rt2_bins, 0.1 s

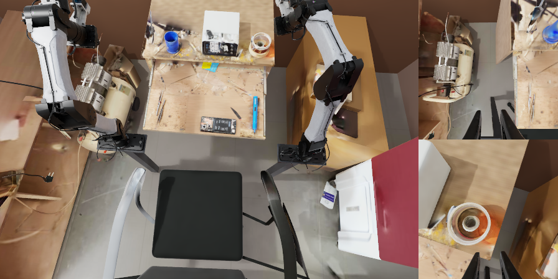R 469 -243 231, 48 16 -86, 34 -94 1, 24. L 277 446 318, 47 1 -88, 0 -100 -1, 23. Camera -267 4 985, 30 1 -95, 7 -100 1

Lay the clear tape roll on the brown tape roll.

1 128 128 128 128 128 128 190 128 128 128 128 128 128 191
